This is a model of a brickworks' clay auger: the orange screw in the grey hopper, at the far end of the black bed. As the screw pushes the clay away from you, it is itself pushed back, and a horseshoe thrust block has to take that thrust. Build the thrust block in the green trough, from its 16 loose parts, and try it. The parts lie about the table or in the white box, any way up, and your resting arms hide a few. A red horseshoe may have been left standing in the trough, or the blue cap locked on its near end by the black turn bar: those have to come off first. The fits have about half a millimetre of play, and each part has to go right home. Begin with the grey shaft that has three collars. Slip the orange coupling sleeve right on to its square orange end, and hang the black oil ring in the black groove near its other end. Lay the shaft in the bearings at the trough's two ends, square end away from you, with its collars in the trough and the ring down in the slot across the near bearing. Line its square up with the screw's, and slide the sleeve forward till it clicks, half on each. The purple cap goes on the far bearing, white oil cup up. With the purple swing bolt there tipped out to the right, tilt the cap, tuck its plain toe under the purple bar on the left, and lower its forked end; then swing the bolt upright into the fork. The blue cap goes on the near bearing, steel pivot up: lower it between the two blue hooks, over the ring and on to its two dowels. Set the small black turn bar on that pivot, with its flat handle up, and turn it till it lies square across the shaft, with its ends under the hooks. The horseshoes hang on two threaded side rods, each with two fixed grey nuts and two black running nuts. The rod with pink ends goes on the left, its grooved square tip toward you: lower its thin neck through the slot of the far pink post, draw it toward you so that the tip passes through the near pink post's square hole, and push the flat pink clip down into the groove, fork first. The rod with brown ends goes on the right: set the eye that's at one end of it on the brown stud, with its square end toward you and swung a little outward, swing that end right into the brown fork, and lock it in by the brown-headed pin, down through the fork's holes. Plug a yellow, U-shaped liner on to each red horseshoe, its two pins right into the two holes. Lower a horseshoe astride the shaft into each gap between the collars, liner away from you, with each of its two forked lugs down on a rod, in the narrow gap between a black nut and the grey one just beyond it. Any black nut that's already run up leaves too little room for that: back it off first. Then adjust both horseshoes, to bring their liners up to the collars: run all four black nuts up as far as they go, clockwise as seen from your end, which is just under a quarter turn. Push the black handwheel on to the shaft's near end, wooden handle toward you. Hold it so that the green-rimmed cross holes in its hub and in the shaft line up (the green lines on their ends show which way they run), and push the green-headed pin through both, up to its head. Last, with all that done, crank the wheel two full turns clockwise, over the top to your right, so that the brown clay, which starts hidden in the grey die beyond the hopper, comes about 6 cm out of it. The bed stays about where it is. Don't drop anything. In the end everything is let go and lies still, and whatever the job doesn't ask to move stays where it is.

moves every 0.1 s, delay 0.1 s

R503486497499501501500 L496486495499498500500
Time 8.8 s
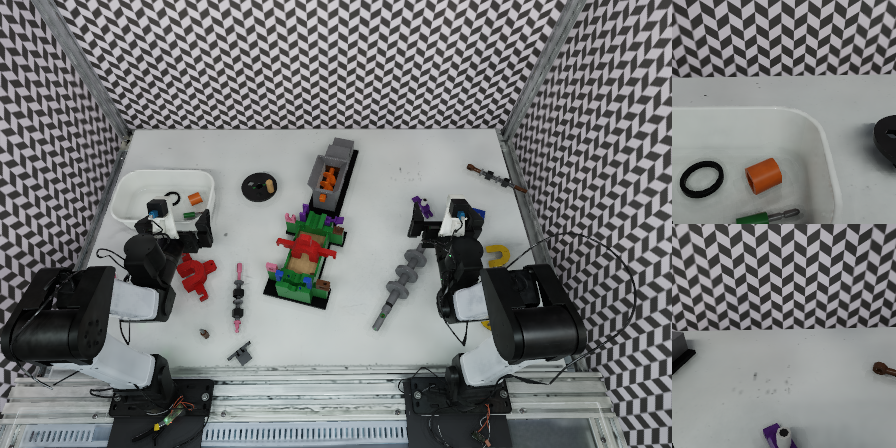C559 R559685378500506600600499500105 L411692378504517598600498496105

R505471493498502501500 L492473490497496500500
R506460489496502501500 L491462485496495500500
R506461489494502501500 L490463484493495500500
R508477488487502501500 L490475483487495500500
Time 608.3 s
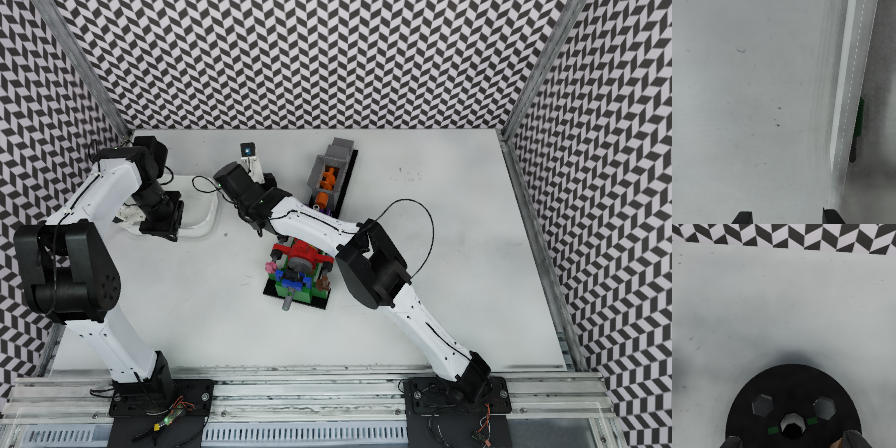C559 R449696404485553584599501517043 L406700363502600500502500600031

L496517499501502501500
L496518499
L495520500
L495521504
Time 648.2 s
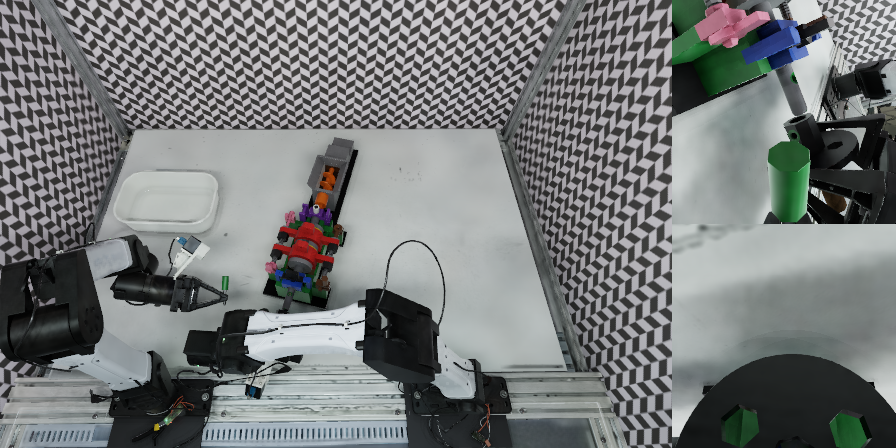C559 R469706312513586550403500526093 L442694325595531499528415456005

R500494501
R500495500
R500496500
hold
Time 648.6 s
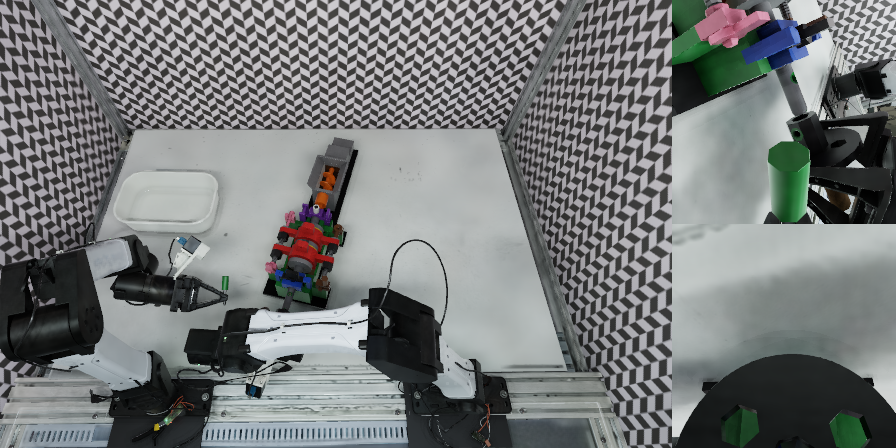C559 R469704313512586550403499526093 L442694325595531499528415456005

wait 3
R501501502
R501501504
R502501506
R501500507
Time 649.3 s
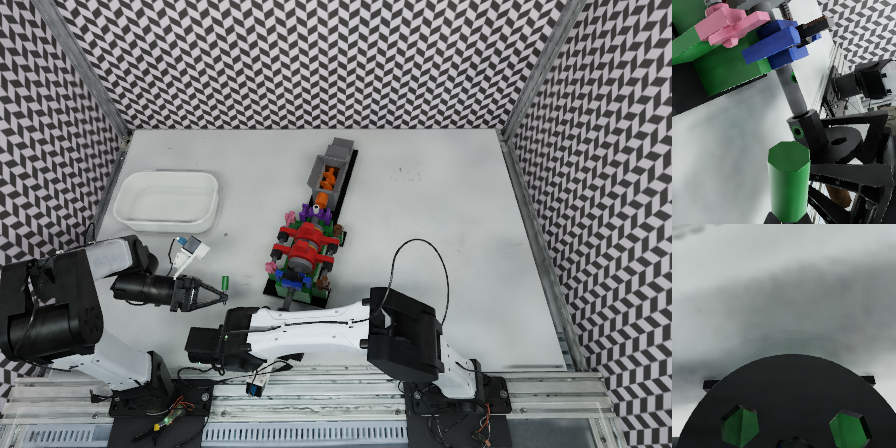C559 R470705314513586550403499526093 L442694325595531499528415456005

R501500507
R501500507
R501500508
R501500507
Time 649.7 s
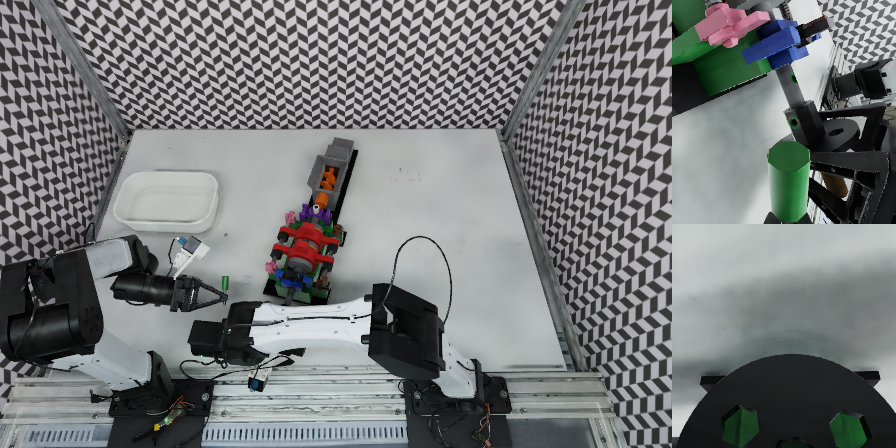C559 R471704316513586550404499526093 L442694325595531499528415456005

R501500506
R501500506
R500500506
R500500507
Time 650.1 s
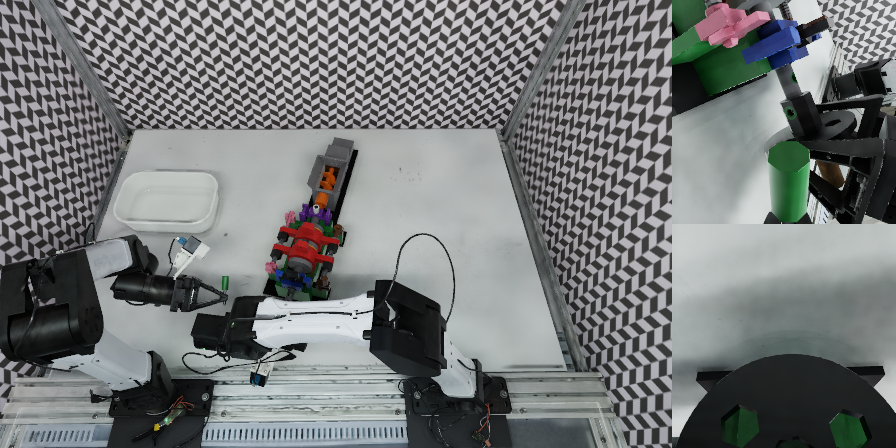C559 R471704318512586550404499526093 L442694325595531499528415456005

R501500507
R501500506
R501500506
R501500506
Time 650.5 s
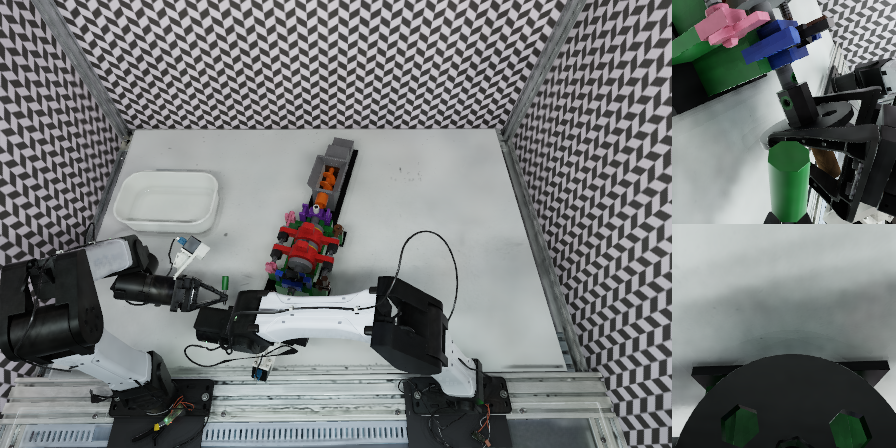C559 R472704321512586550404499526093 L442694325595531499528415456005

R501500506
R501500506
R501500507
R501500507
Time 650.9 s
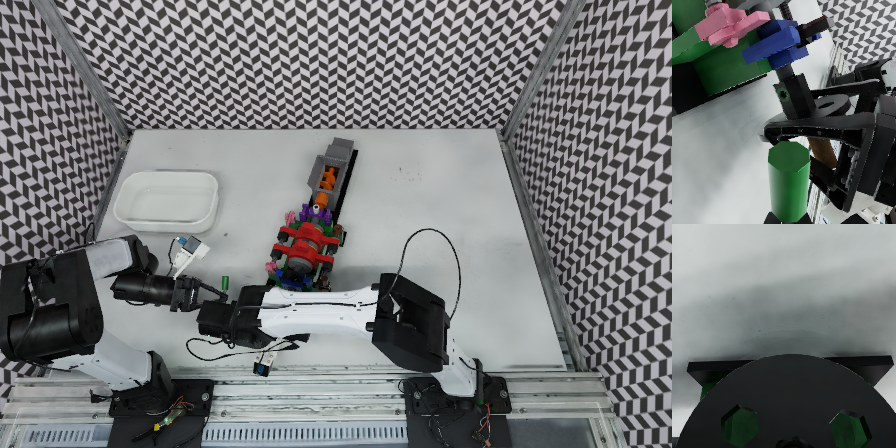C559 R472704323512586550403499526093 L442694325595531499528415456005

R500501505
R500501503
hold
hold
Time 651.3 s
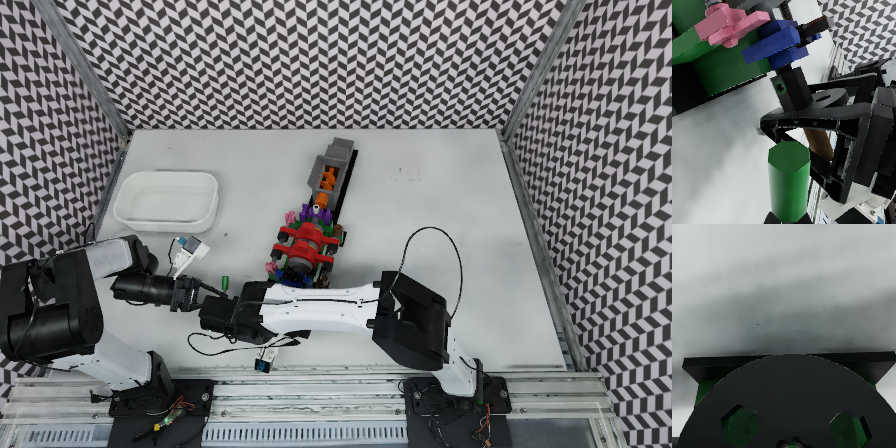C559 R473704324512586550403499526093 L442694325595531499528415456005

hold
R500500501
R500500502
hold
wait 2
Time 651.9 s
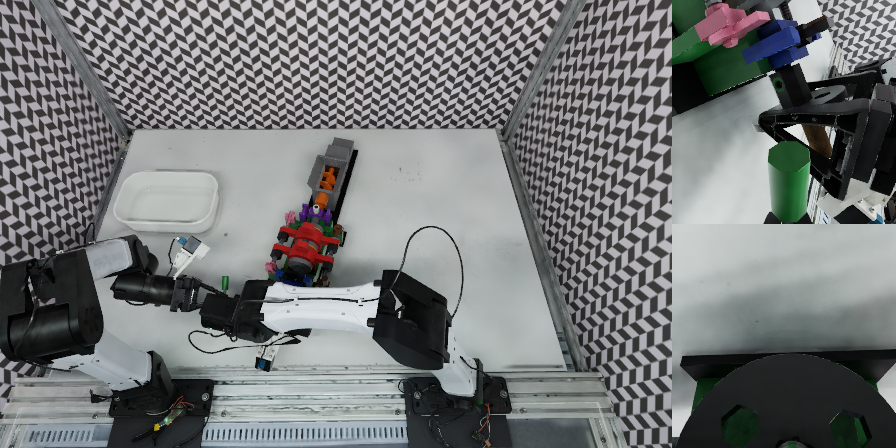C559 R473704324512586550403499526093 L442694325595531499528415456005

hold
hold
R499500499500499501514
R499500499500499501512
R499500500500499501511
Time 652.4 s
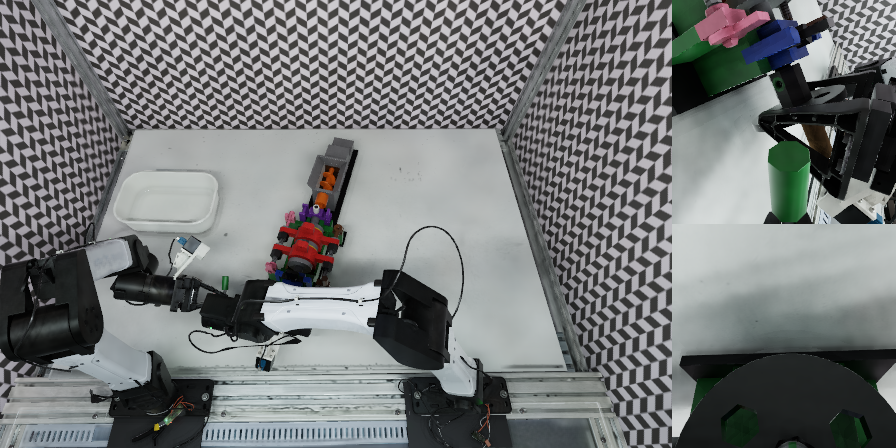C559 R473704324512586550403498525104 L442694325595531499528415456005

hold
R500502499
R500502499
hold
